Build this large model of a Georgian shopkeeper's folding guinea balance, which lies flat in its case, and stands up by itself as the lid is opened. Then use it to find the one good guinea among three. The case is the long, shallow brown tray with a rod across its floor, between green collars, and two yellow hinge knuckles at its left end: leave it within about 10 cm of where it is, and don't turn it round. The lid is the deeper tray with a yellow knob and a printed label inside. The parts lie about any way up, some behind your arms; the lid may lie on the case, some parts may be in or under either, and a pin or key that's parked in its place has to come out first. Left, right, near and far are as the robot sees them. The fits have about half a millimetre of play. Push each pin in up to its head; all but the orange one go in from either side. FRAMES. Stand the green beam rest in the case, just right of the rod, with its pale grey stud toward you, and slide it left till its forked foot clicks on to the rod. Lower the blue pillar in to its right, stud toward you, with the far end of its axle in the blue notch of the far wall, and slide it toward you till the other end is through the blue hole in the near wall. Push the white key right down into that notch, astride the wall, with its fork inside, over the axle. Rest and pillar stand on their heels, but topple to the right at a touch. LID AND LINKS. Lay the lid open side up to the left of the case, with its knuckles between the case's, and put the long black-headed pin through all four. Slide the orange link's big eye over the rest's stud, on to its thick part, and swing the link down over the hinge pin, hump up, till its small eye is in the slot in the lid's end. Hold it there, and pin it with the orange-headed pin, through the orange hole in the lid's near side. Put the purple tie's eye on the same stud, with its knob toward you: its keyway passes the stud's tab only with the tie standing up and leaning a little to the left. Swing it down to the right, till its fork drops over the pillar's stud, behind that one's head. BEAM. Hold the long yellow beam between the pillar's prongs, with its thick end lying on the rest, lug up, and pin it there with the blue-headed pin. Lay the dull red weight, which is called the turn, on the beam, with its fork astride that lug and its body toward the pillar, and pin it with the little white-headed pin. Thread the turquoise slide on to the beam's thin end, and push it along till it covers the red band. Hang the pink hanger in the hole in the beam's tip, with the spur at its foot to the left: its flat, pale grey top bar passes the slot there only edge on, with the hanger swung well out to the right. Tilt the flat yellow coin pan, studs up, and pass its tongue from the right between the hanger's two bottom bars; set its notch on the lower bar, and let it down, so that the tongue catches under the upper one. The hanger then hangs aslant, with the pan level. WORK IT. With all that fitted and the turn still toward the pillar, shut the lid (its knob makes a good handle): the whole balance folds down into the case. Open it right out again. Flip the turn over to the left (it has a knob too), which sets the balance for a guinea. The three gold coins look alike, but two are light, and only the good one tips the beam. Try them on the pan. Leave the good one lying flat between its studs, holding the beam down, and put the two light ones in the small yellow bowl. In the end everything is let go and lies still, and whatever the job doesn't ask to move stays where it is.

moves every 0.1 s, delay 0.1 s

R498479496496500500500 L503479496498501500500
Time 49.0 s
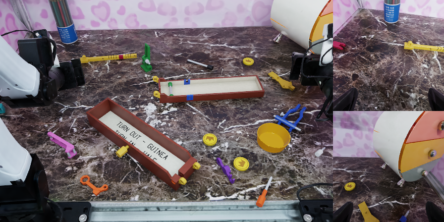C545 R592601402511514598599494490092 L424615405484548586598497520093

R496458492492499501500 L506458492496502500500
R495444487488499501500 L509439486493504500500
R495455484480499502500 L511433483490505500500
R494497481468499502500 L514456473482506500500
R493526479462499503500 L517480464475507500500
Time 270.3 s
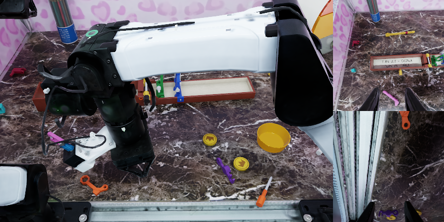C545 R484612327513599498486504599037 L435552367500571570600502497035

R457488502505526523500
R455489502506525523500
R453491502506525522500
R450491503506525522500
R446495503506525522500
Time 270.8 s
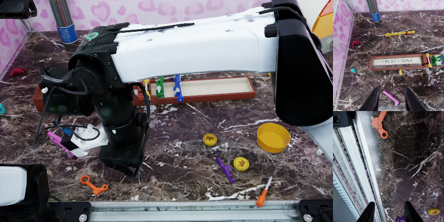C545 R481613327508600499519499598037 L435552367500571570600502497035

R442500504507525522500
R440508505507525520500
R438512506507525519500
R433515507507524520500
R430516508507522520500
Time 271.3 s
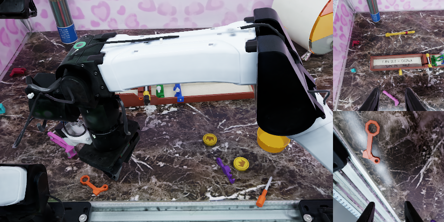C545 R471618328504600502550496587037 L435552367500571570600502497035

R436513507507518519500
R449505504506511517500 L510512500494502502500
R464497502505505514500 L520523499489504505500
R469490501505501514500 L523527498488505506500
R468488501505499515500 L521535496484503508500
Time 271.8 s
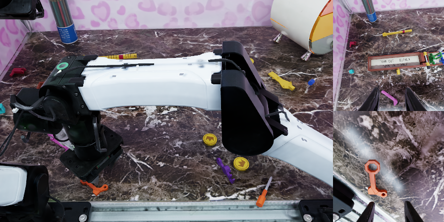C545 R463624330501600505564496577037 L442554367504574568599505489035

R468491501505498515500 L518541493482501509500
R468491501505498514500 L514537492484500509500
R469491501505498514500 L515539491483500509500
R471491502504498513500 L516540490483500510500
R476495503503499511500 L514535490484501510500
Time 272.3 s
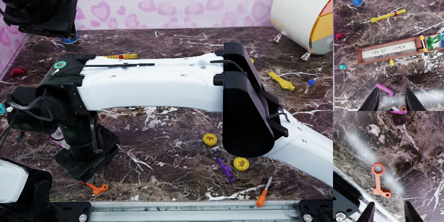C545 R460623329496600508563496578037 L451566368500584554598511483035

R481496504502500509500 L514538490483502510500
R485497504501500507500 L511535490484502510500
R490497502500500505500 L511534489484502509500
R494498501 L504533490483504506500
R497498501 L496530490483505503500
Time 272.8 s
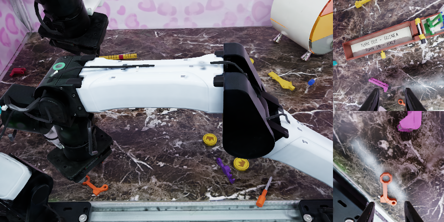C545 R456622330490599510563499577037 L459577368496592539596515475035

L493527490483506501500
L492521489485507498500
L493517489487508497500
L492515488488508497500
L493514489489508496500
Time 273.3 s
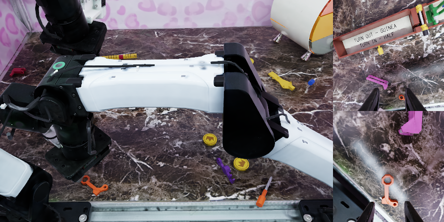C545 R455622330489599510563499577037 L456582368500596529595509470035

L493513489489508496500
L494513488489508496500
L497512488490507498500
L500512487491506499500
L501511487492504500500
